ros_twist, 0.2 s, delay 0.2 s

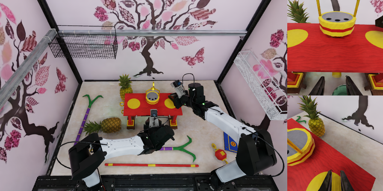R 421 -105 214, 67 56 -49, 64 -77 0, 16. L 296 7 165, 94 1 -34, 1 -100 2, 36. Camera -118 65 880, 63 -1 -77, -1 -100 0

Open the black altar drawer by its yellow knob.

right_twist: {linear: {x: 0.001, y: 0.001, z: -0.026}, angular: {x: 0.00, y: 0.00, z: 0.00}}
right_gripper: {position: 0.015}
left_twist: {linear: {x: 0.020, y: -0.001, z: -0.009}, angular: {x: 0.00, y: 0.00, z: 0.00}}
left_gripper: {position: 0.037}
